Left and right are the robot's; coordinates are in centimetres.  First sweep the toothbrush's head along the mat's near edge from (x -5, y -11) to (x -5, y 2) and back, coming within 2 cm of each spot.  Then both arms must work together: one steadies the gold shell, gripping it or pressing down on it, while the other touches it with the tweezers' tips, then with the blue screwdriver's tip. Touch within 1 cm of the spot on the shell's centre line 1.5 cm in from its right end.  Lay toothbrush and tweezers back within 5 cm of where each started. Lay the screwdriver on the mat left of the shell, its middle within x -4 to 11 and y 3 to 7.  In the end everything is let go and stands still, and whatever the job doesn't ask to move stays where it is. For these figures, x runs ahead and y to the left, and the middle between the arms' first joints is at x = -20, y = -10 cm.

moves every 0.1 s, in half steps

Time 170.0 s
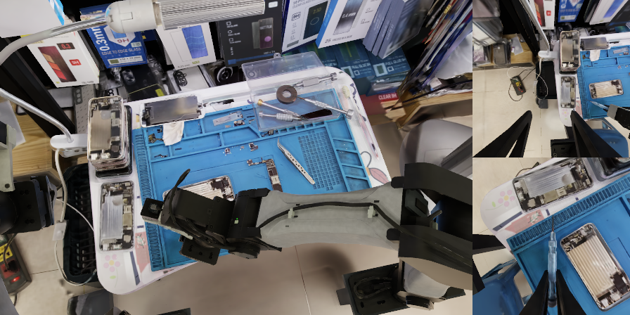C568 R477689287454588512526500597012 L424643293494587549599501511060

R510548500
R514550497498500492490
R514548497498500492514
R514546497498500490511
R516544495498500490509
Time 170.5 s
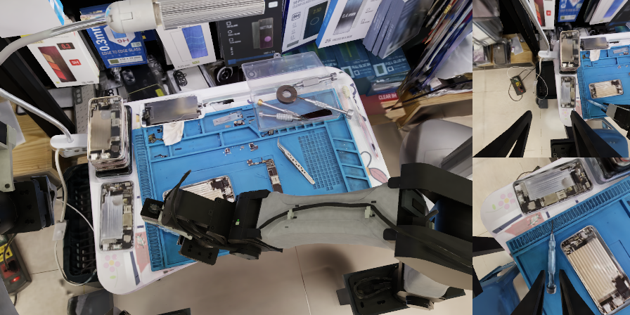C568 R477689287453587512526500597022 L424643293494587549599500511060

R518546495498500490500
R518544495498500490500
R518538497498500490500
R506502500500500500500
R492464502502500510500
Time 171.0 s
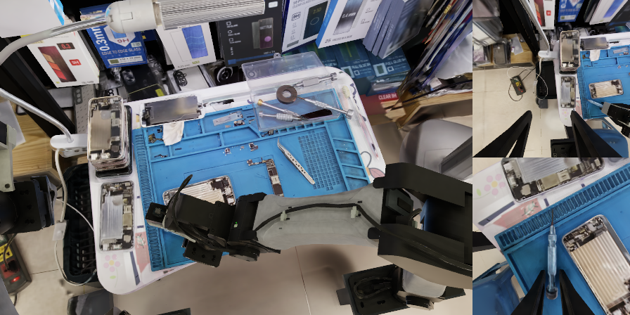C568 R479695286457589512526500597022 L424643293494587549599500511060

R498418504503500512500
R504376506503500514500
R525354513503508512500
R543352520502516506500
R567388531500530500508
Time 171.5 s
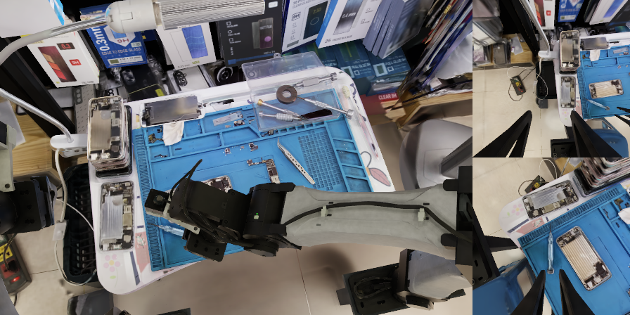C568 R480676288449585514528501596024 L424643293494587549599500511060

R586424538498542494508
R576456533500536492505
R580464537500542492506
R588468538500546492506
R582472534500540492500
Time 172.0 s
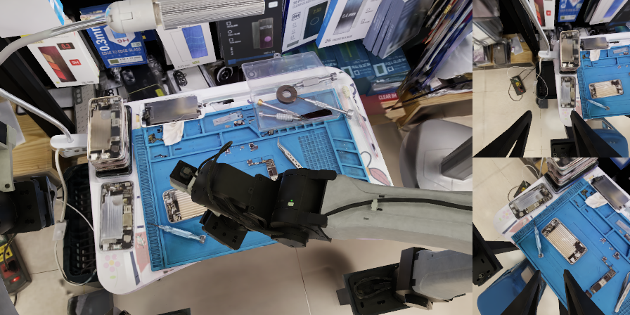C568 R491667293454586523548502588035 L424643293494587549599500511060

R588468536502544494506
R594466538502548492506
R585474532502542492500
R590470536502544492506
R596468538502548492506
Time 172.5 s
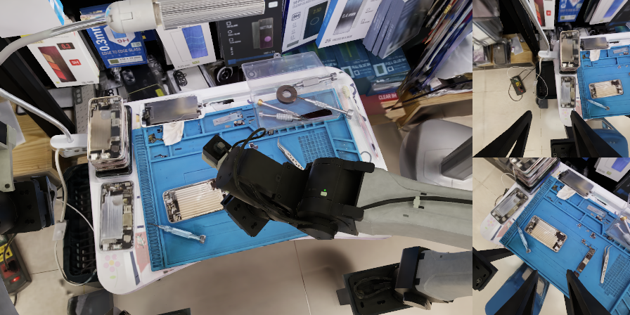C568 R501663299461586532566503575045 L424643293494587549599500511060

R585472532502540492500
R591466532502544494506
R591466532502544494506
R583466530502540494500
R577464527504538494505
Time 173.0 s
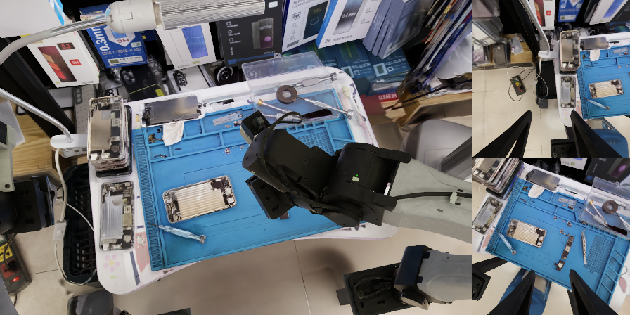C568 R513660305471588539582502557053 L424643293494587549599500511060

R569464523504534494505
R565460523504532496500
R557456524506528500500
R551456520506524500500
R539462512506518500500
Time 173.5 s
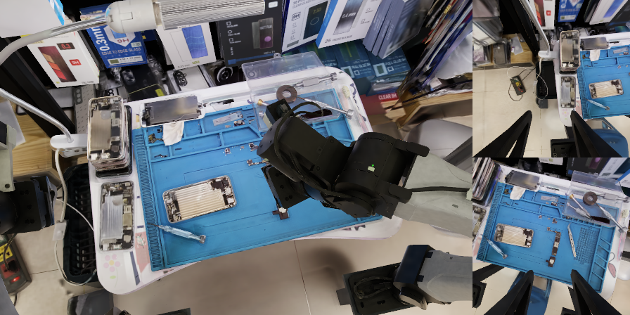C568 R521658308478589541589501545057 L424643293494587549599500511060

R536462510506516500500
R536464510506516500500
R539462512508516500500
R539460514508518500500
R539458514508518500500
